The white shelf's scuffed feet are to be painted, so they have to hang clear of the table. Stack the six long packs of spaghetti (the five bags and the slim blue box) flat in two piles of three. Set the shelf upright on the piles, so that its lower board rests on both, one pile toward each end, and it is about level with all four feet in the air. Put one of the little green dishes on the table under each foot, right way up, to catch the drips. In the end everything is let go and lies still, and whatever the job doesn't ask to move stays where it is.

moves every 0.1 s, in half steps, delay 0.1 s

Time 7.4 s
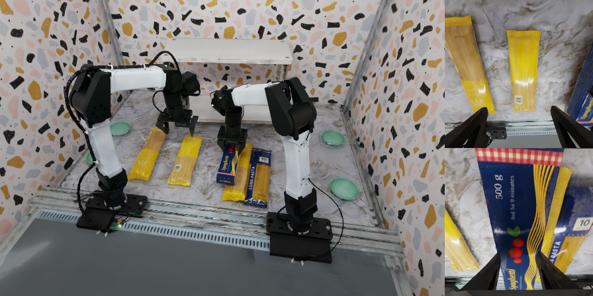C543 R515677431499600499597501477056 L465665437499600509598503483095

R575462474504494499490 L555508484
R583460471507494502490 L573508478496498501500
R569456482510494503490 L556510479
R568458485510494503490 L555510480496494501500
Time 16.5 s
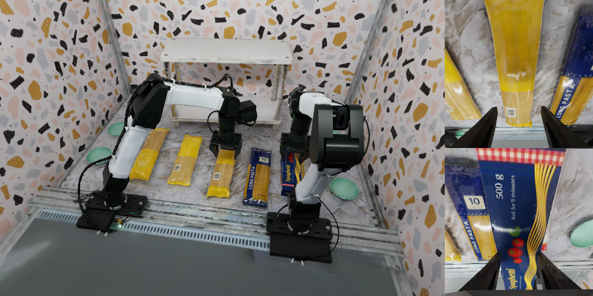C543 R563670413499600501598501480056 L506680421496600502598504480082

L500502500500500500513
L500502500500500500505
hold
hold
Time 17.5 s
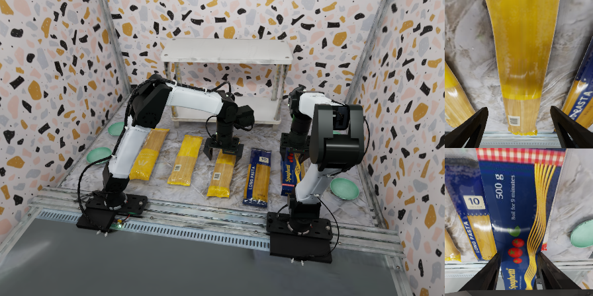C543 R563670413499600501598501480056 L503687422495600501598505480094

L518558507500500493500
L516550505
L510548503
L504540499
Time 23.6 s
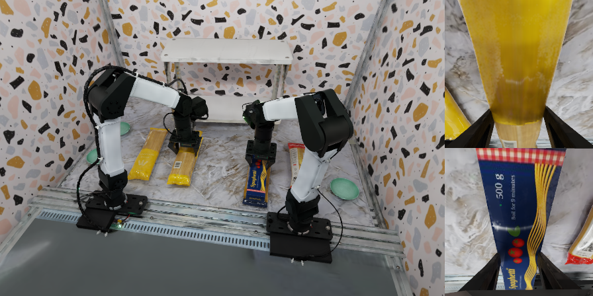C543 R536681417499600501598501480059 L468687433498600502599502486073

R501514492499502498522 L492518493498502501522
R503514488 L494514495
R505494486 L492490496
R506470488 L491464494
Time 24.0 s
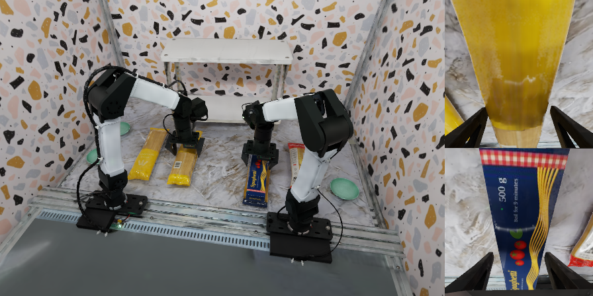C543 R535682417499600502598502479080 L468689433499600502599502485094

R533444498499498498500 L473428500
R560424508 L457394509
R582436514500494500507 L434404519502498499500
R592460510496492498507 L417436516
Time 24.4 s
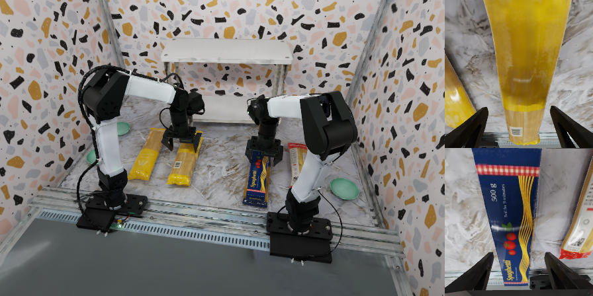C543 R542674419498600504597503476083 L463678435500600503599501487094

R588482502493486498500 L405472510495502506500
R562490499496484498500 L430490499493504508500
R558488505499482498505 L432494498495506506500
R564488510499482498505 L425490503498506504500
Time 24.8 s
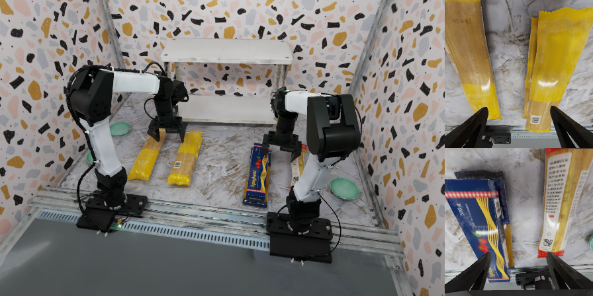C543 R555673420499600501597501477089 L451675439498600501599502489094

R574486513500484500500 L419486508500506503500
R562486514500488500500 L430486507
R550490510499486498505 L445490503500508503500
R542494509497484500505 L451492501500508503500
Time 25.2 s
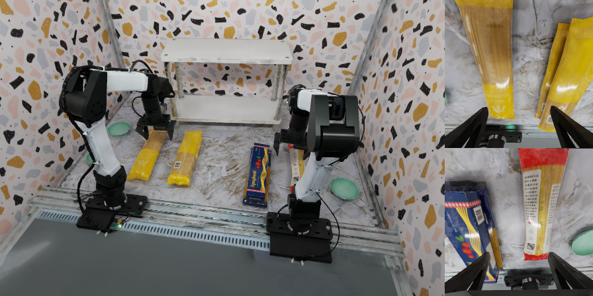C543 R565672421499600502597502477092 L440674441498600501600502491094

R540494508497486500500 L454492499500506503500
R538492507497490500500 L457492499
R530492507499490498500 L466492498
R524494505497490500500 L472492496
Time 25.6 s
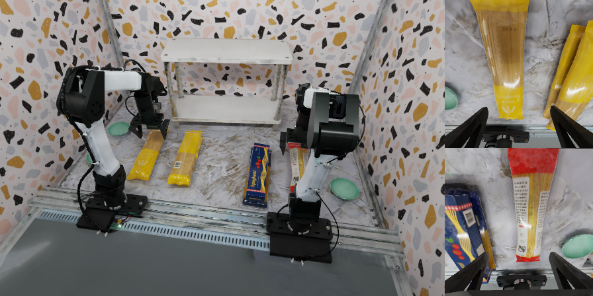C543 R571671423499600502598501481095 L433674443498600501599502489094

R522494506497492500500 L476492495
R522494506497494500500 L478492494
R521494505499494498500 L479492495
R522494503499494498500 L476490495
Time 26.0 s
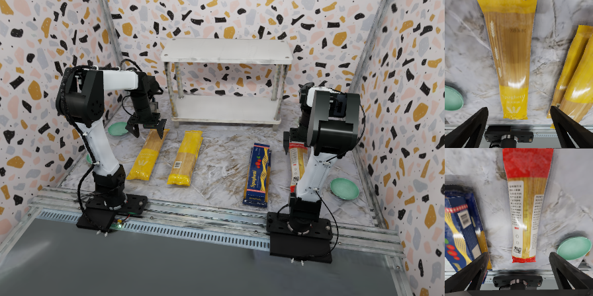C543 R573671423499600502598501482095 L430674444498600501599502488094

R517494503497494500500 L482490496
R512494503 L488490494
R508494504 L494490492
R506494501 L495490494
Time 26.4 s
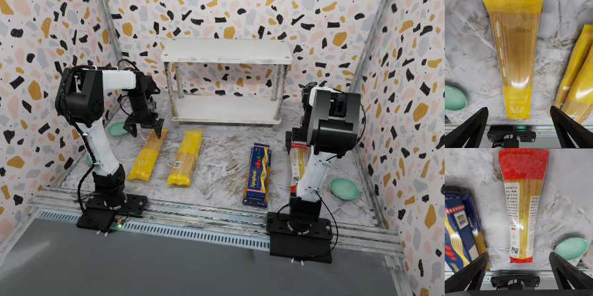C543 R575671423499600502599501483095 L429674444498600501599502488094

R506494501 L495490494
R506496501 L495490494
L496492495
L496496495
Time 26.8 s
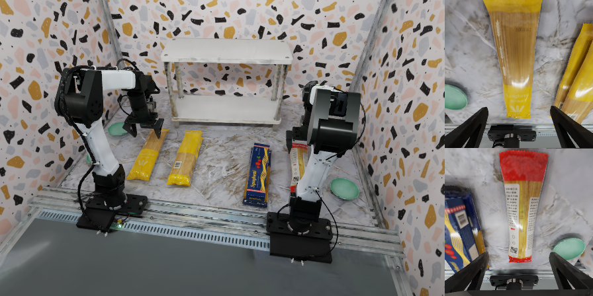C543 R575671424499600501599501485095 L428673443498600501599502487094

hold
hold
hold
hold
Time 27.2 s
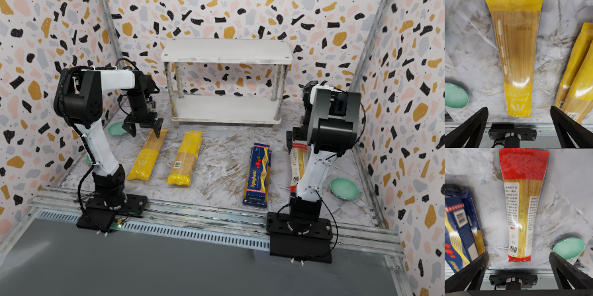C543 R575671424499600500599501485095 L428673443497600501599503487094

R502516503 L500518500
R505532504 L500534500
R506562505 L500560503
R508586504 L502578509
R506578501 L502572516
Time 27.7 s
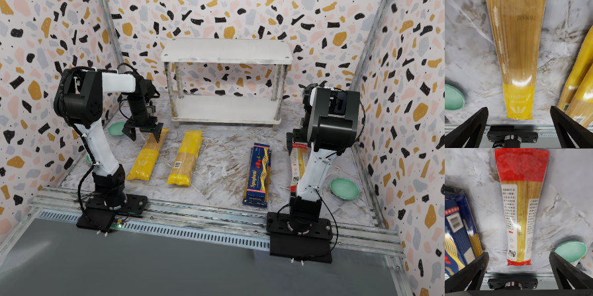C543 R576677424499600499599501485095 L428679440497600499599503487094

R506572508 L503572520
R504566512509500498500 L503568525506498498500
R503564510509500498500 L504564522
R501560504 L503560518
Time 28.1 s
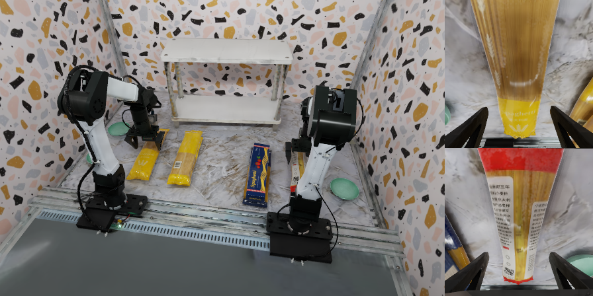C543 R577688424499600498599501485095 L427689440497600499599503487094

R500544507 L504546519
R500536507 L503538518
R500526503 L502528516
R499520498 L501522512
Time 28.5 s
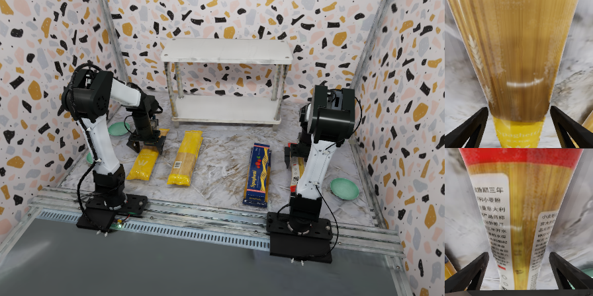C543 R577692425499600501599501485095 L428694442497600501599503488094

R496514495500500500460 L500516507500498500460
R497510492498500501460 L501512504500498500460
R496510491498500501460 L500512503497498500460
R496510491498500501460 L501512502497498500460
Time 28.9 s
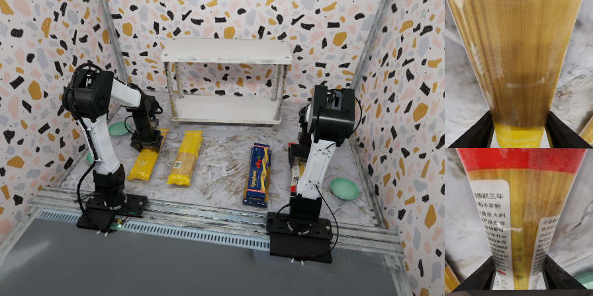C543 R577693425499600502599501485063 L428694443497600502599503488067

R496510491498500501460 L501512502497498500460
R496510491498500501460 L501512502497498500460
R496488491498500501460 L501492502497498500460
R497466490 L501472502
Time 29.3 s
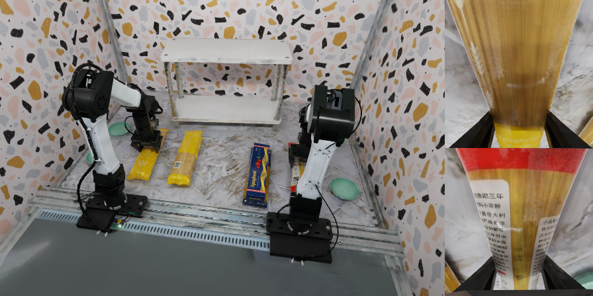C543 R577693425499600502599501485062 L428694443497600502599503488066

R493428490 L506434501
R490390490 L508398501
R480364497 L521376505
R475356506509502498490 L531368505508498497490
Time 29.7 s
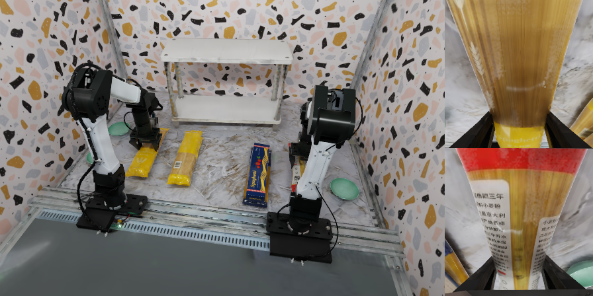C543 R577684423498600498599501485062 L428686442496600498599504488066

R475394503506502498490 L528402497508498497490
R481434491 L517440490
R491464487 L506466488
R495470494 L504472495
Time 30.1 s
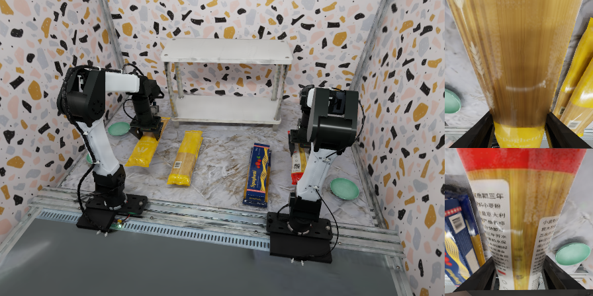C543 R574675423499600498599501486062 L430677442496600498599504488066

R498470504506504498490 L506472505506498498490
R499470508509502498490 L507474510508500497490
R500470510509502498490 L508476511509500496490
R500474510509500498490 L507486510508500497490
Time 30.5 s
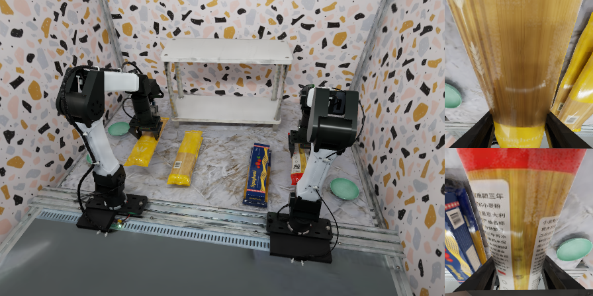C543 R574673423499600498599501484062 L431675442496600500599504489066

R499484508507500500490 L504496505
R500496503
hold
hold
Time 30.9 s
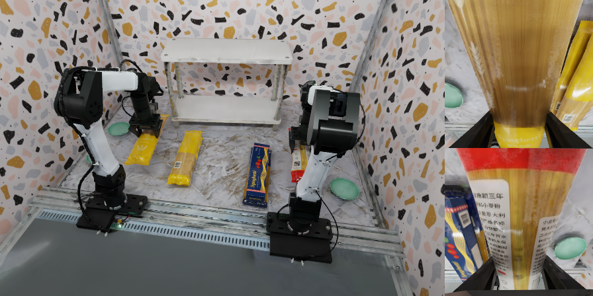C543 R574670424499600501599501484062 L431674442497600501599503489066

hold
hold
hold
hold
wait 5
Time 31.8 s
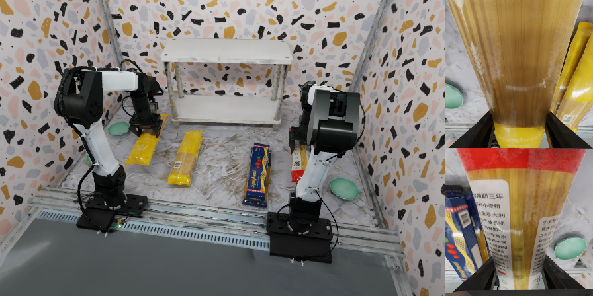C543 R574670424499600501599501484062 L431674442497600502599503489066

hold
hold
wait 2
R475504493 L521502492
R452504488497502500490 L544502485
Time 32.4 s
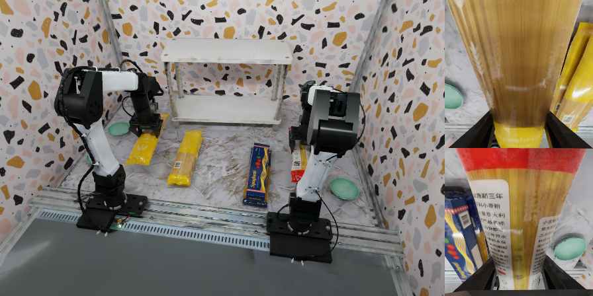C543 R574671424499600502599501484062 L431674442497600502599503489066

R425502483 L567502480497502500490
R416498480500508500490 L579502476
R417496479501512502490 L578502478
R417498479501516502490 L579500476500492500490
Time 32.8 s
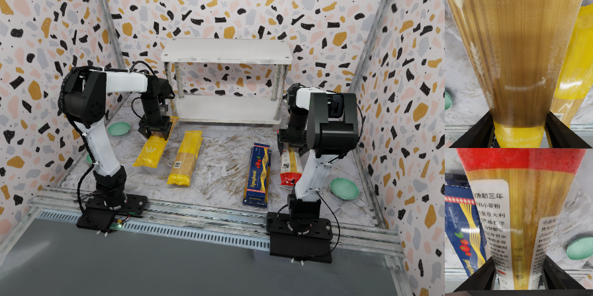C543 R560671422499600501599501488062 L444675439497600501599503483066

R417500479498516501490 L579500476500492500490
R416502480498516501490 L579500479500492500490
R419506480498518501490 L577506480500492500490
R419512480498518501490 L575512480502492499490
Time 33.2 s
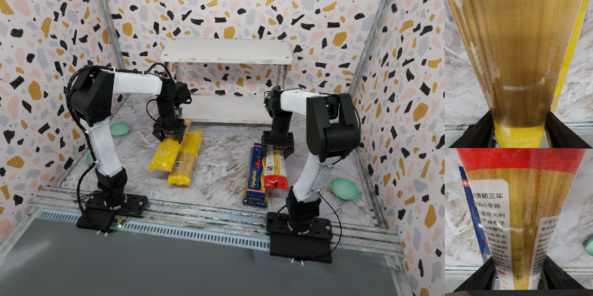C543 R546672419499600501599501487062 L457675435497600501598503482066

R431514484498518501490 L563514481500492500490
R452534488498516501490 L543526488500490500490
R471552494497516500490 L526538495502490499490
R488550497497512500490 L510536500502492499490
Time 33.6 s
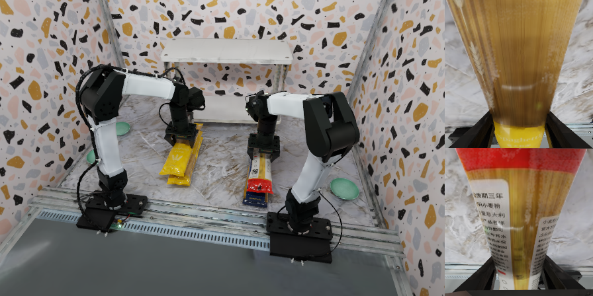C543 R536675416498600502599502483062 L466679433498600501599502483066

R494538502499510498490 L500532497501494502490
R493520508500506500490 L496524491
R493512508 L493520490
R495510504500504500534 L492516489498498504529
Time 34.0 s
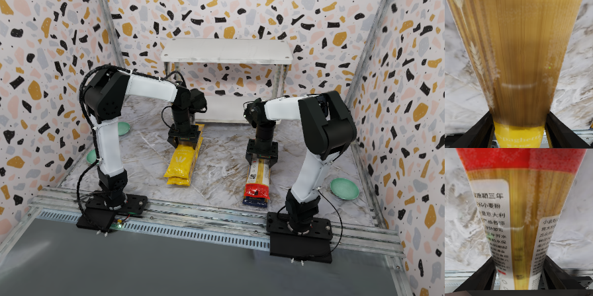C543 R536679416498600502598502480062 L468681434499600502599501485066

R497508500499502498534 L491516487498498504529
R497508500499502498528 L491516487496498505525
R499508498 L487518485496498505500
R500488497 L485492483495498506500
